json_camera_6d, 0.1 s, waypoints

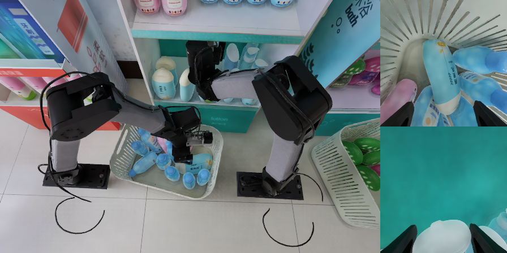R 66 -300 692, 23 -84 50, 97 20 -12, 69. L -3 103 792, 35 56 75, 3 79 -61, 76. Camera 905, 0 -39 -92
{"right": {"position": [0.066, -0.300, 0.692], "rotation": [0.002, -0.511, -0.860, 0.972, 0.201, -0.117], "gripper": 0.069}, "left": {"position": [-0.003, 0.103, 0.792], "rotation": [0.935, -0.234, -0.266, 0.026, 0.793, -0.609], "gripper": 0.076}}

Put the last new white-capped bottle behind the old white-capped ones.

{"right": {"position": [0.070, -0.296, 0.724], "rotation": [0.049, -0.591, -0.805, 0.952, 0.271, -0.141], "gripper": 0.029}, "left": {"position": [-0.004, 0.104, 0.795], "rotation": [0.937, -0.228, -0.263, 0.027, 0.801, -0.599], "gripper": 0.076}}
